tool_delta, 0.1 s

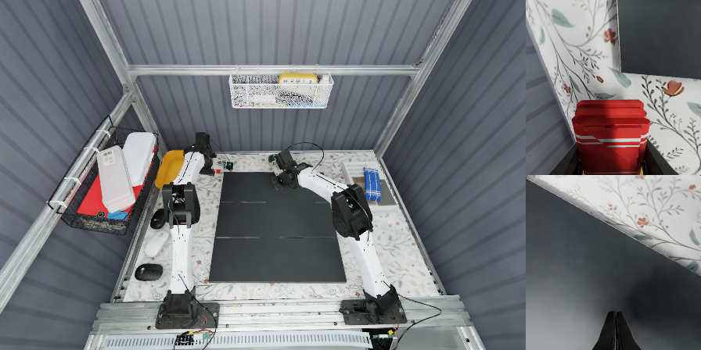R 70 835 633, -26 85 47, 87 -1 50, 0. L -246 830 716, -2 88 47, -8 47 -88, 51. Camera 887, 0 78 63, 100 -1 0

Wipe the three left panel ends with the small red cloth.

R499493498501498499500 L498496501502501500494
